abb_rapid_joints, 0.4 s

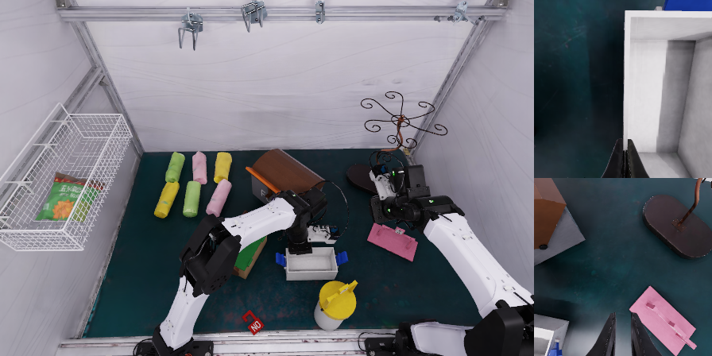R joints 6 73 64 -44 -2 -6, 340 -259 194, 60 10 -79, 21 -98 3, 15. L joints -50 123 101 -59 8 39, 273 -51 63, 0 -20 -98, -100 0 0, 3. Camera -133 63 875, 65 -1 -76, -2 -100 0
T_ROB_R: MoveAbsJ [6.5,73.3,64.4,-43.8,-1.7,-5.7], vmax, fine, tool0;
T_ROB_R: g_MoveTo 14.9;
T_ROB_L: MoveAbsJ [-50.1,122.6,100.6,-59.3,7.7,39.1], vmax, fine, tool0;
T_ROB_L: g_MoveTo 3.1;

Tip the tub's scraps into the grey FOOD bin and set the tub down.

T_ROB_R: MoveAbsJ [-4.8,80.0,69.7,-54.8,-12.7,-37.1], vmax, fine, tool0;
T_ROB_R: g_MoveTo 27.2;
T_ROB_L: MoveAbsJ [-50.3,122.7,99.3,-58.0,7.5,39.0], vmax, fine, tool0;
T_ROB_L: g_MoveTo 20.5;
